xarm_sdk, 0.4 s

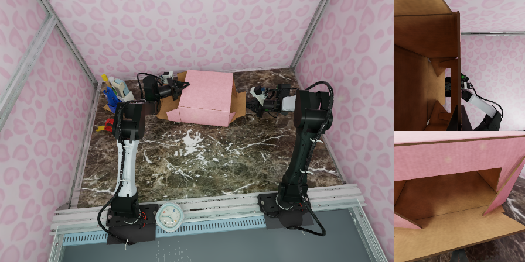R 470 -237 40, 40 85 -34, 90 -44 -3, 0. L 559 46 124, 28 -96 2, 0 2 100, 2. Camera -164 39 869, 52 -2 -85, -8 -100 -3
right.set_servo_cartesian([470.0, -237.0, 39.9, -175.7, -70.2, 60.1])
right.set_gripper_position(0)
left.set_servo_cartesian([559.2, 46.3, 124.2, 89.1, 0.5, 16.2])
left.set_gripper_position(23)

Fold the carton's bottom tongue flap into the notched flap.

right.set_servo_cartesian([474.7, -235.0, 44.2, -180.0, -70.1, 64.2])
left.set_servo_cartesian([557.3, 46.3, 108.6, 91.2, 2.3, 16.3])
left.set_gripper_position(0)
